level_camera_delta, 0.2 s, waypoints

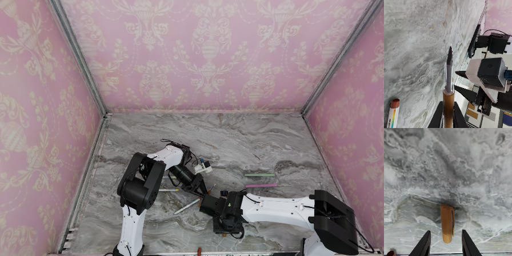R 140 862 210, 1 100 0, 100 -1 0, 36. L 68 821 321, 71 50 -50, 40 -87 -29, 10. Camera 891, 1 78 63, 100 -2 0

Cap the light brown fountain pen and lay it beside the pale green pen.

R501518504500499500501 L499500500500500500493
